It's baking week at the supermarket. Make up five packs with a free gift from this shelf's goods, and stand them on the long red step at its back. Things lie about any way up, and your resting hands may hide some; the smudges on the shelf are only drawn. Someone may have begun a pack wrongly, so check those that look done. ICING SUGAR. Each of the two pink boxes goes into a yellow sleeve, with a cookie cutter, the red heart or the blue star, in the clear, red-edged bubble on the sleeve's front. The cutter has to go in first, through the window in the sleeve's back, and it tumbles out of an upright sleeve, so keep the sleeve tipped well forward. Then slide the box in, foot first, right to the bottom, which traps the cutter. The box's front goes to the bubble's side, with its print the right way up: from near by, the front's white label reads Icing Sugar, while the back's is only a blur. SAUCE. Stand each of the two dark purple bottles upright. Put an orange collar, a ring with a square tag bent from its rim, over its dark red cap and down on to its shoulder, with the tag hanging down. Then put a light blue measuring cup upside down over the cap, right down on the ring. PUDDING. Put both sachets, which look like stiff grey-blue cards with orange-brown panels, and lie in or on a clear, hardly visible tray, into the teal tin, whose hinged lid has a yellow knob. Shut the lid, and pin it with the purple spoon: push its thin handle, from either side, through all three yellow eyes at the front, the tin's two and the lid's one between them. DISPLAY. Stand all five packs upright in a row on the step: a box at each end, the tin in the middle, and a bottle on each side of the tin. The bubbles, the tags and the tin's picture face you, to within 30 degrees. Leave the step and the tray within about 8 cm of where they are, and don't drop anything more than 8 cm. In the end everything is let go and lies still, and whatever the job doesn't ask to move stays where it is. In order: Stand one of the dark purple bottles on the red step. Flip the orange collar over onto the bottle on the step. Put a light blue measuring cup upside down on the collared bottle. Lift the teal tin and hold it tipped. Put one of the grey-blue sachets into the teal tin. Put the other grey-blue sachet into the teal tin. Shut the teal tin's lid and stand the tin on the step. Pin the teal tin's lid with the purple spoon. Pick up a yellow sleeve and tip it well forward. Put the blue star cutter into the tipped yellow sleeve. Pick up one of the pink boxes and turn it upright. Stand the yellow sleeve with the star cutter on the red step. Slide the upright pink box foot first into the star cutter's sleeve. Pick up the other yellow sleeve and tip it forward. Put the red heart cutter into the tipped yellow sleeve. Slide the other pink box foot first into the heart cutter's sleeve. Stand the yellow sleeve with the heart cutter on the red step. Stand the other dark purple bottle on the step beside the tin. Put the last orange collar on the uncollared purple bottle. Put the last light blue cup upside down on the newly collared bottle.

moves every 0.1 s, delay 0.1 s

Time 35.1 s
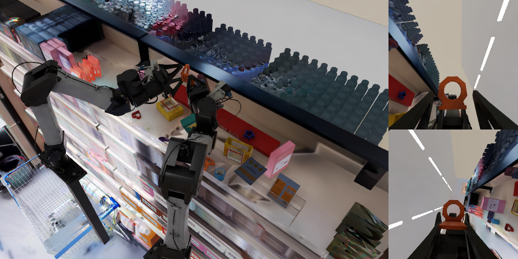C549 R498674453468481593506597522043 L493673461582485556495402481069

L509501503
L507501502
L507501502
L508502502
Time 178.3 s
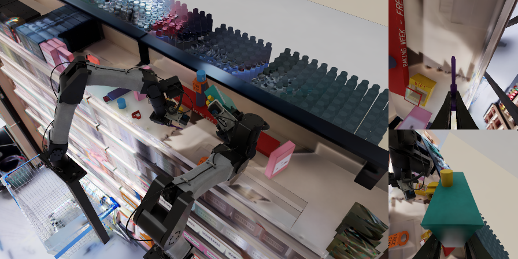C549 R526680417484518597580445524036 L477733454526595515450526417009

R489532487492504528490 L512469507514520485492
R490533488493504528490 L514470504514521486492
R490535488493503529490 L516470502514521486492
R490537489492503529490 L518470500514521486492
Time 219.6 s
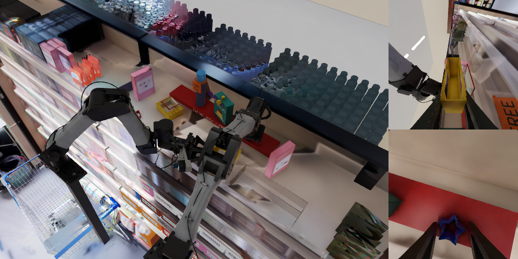C549 R561750455520586546592499461042 L518732415595503471493599487036

R499501499500500501460
R499501499500500501460
R500501499500500500460
hold
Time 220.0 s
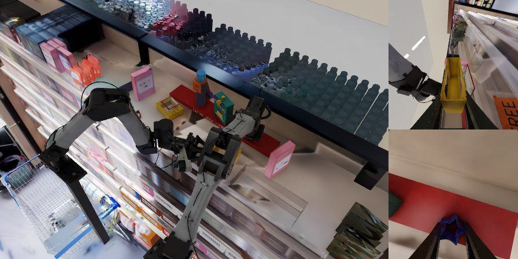C549 R561750455520586546592499461042 L518732415596503471493599487036

hold
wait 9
R499501498
R499501498
R499496497 L500500501
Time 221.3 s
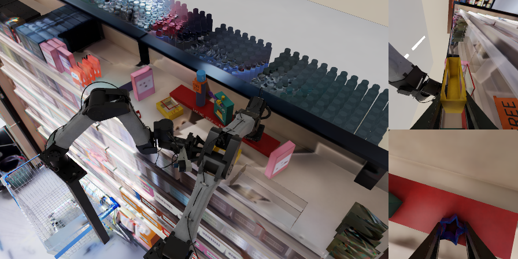C549 R561750455521586547592499461042 L518732415596503471493599487036

R499491495 L500500502
R496481489 L500499503
R494470483 L500500503
R493459480501500499490 L500500503
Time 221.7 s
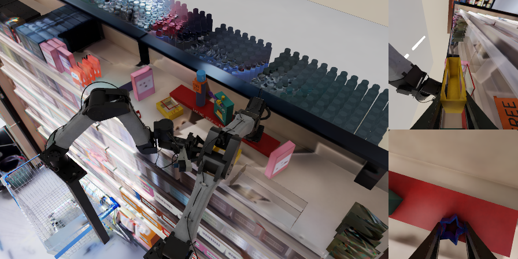C549 R559750452519588544592500461042 L518732415596503471493599487036

R494449481504501498490 L500500503
R493439484505501497490 L500500503
R491433486506502498490 L500500503
R495444492505502498490 L500500502
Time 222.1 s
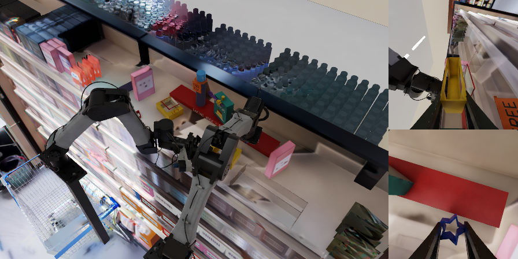C549 R554738444519588543592500460042 L518732415596503471493599487036

R490449491502503500490
R484453488498504503490
R482447490498505504490
R482438493500506502490
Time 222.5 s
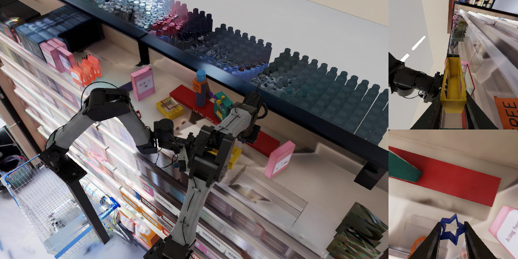C549 R548735436512594532591503458042 L518732415596503471493599487036

R482434491501507501490
R480438486500507501490
R489449494503506499490
R489458490501505499490
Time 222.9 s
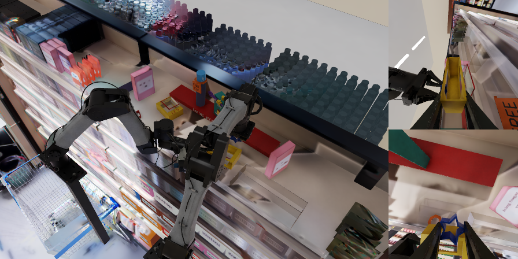C549 R540724430508597523588504453042 L518732415595503470493599487036

R484464482497505501490
R480466477495505501490
R485464486499505499490
R490471490502504498490
